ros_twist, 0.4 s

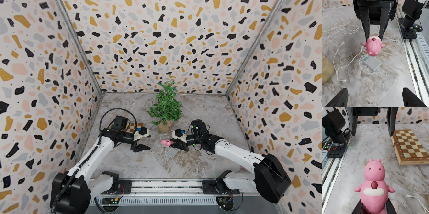R 193 -18 158, 0 91 -42, 100 0 -2, 27. L 187 110 187, 2 -90 -44, -100 -4 3, 66. Camera -130 67 873, 64 -3 -77, 0 -100 4

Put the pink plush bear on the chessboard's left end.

right_twist: {linear: {x: -0.001, y: 0.000, z: -0.001}, angular: {x: 0.00, y: 0.00, z: 0.00}}
right_gripper: {position: 0.022}
left_twist: {linear: {x: 0.000, y: -0.029, z: -0.003}, angular: {x: -0.03, y: -0.01, z: -0.04}}
left_gripper: {position: 0.065}
